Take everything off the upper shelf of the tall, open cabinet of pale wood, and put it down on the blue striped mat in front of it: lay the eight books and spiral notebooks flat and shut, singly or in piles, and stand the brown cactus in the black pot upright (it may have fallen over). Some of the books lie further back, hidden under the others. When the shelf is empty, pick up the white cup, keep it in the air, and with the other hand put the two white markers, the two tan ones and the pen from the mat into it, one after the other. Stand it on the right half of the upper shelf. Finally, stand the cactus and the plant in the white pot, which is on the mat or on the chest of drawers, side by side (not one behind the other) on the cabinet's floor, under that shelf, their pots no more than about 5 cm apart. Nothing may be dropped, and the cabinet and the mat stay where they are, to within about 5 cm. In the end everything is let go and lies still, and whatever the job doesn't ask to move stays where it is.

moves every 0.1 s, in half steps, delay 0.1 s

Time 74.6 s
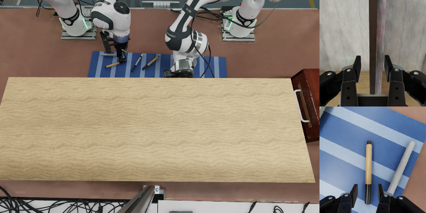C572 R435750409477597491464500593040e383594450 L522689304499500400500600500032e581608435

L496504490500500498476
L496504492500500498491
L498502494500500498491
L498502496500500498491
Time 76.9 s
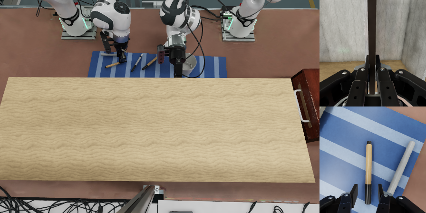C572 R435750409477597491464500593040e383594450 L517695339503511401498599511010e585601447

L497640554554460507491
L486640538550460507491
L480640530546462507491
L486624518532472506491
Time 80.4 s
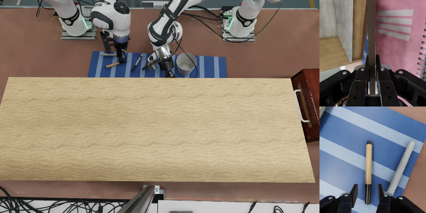C572 R435750409477597491464500593040e383594450 L515739351528550418484587547010e569617439

L496500498500502500540
L496492494498500500540
L492488490496500502540
L492486490496500502540
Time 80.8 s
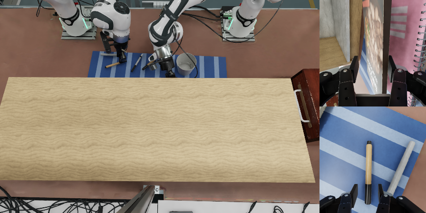C572 R435750409477597491464500593040e383594450 L516741353528551419485586548053e569617439

L492488490496500502530
L494490490496500500518
L496494492498500500506
L498498494
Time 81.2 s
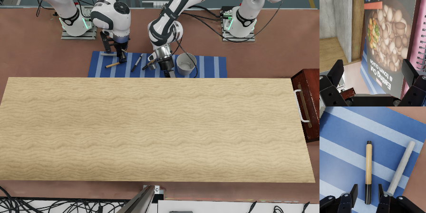C572 R435750409477597491464500593040e383594450 L515739352527551418484586548089e569616439

L500502496
L502504498
L502504498
L500504498
L500506500
L500506500
L496508506
L494510514
L488510528
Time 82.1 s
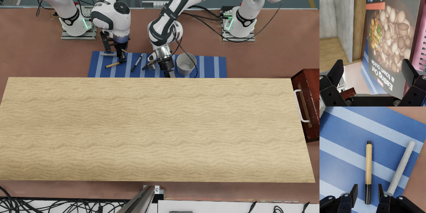C572 R435750409477597491464500593040e383594450 L515739351528550418484587547089e569616439

L484508540
L481484552
L481462558
L489420554504496502500
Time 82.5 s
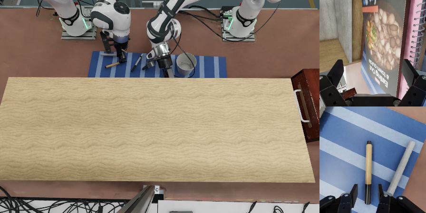C572 R435750409477597491464500593040e383594450 L512739356527549417486587547089e568616441

L497382550508494502500
L515380544536492498495
L534392542562492491495
L548418537584492489491
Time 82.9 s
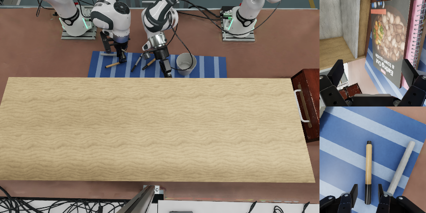C572 R435750409477597491464500593040e383594450 L509726362530554421486584552086e573611444

L552442531594492491500
L544460527600494495491
L534470526600494497495
L528478530600498507489
